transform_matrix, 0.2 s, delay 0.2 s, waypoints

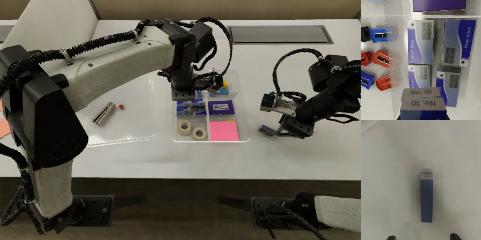R 245 -318 72, -1 13 -99, 87 -49 -7, 46. L 350 -8 95, 14 -11 -98, -99 -3 -14, 29. Camera 51 1 548, 42 1 -91, 1 -100 -1
right matrix: 0.495 0.869 -0.007 0.245 0.862 -0.490 0.131 -0.318 0.111 -0.071 -0.991 0.072; gripper: 0.046
left matrix: 0.016 -0.990 0.143 0.350 -0.994 -0.032 -0.106 -0.008 0.109 -0.141 -0.984 0.095; gripper: 0.029

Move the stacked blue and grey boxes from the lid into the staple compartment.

right matrix: 0.486 0.873 0.046 0.249 0.866 -0.488 0.109 -0.321 0.118 -0.014 -0.993 0.080
left matrix: -0.002 -0.987 0.162 0.357 -0.993 -0.016 -0.113 -0.012 0.114 -0.161 -0.980 0.094; gripper: 0.014
